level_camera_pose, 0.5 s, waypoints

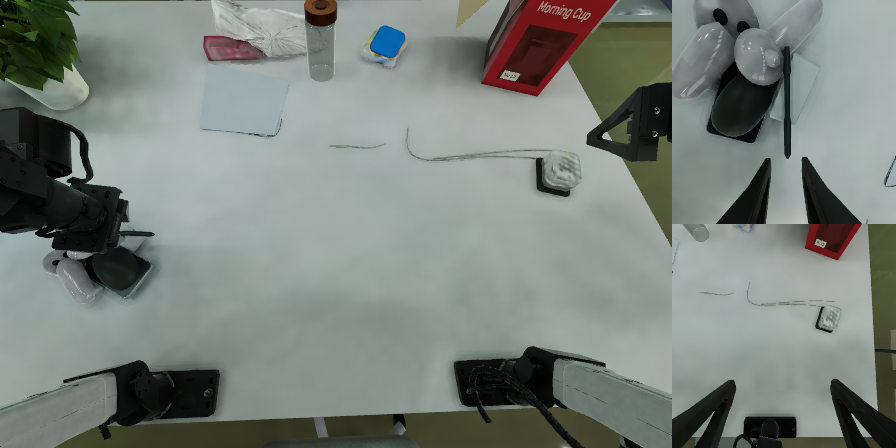R 354 242 222, -1 86 51, 100 -2 5, 94. L -382 457 190, -18 97 18, 5 -17 98, 31. Camera 559, 1 91 41, 100 -1 0
R588560305499586551600498505094 L405614298482597518505483598031

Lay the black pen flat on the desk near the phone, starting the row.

L403626300481596520505481598030
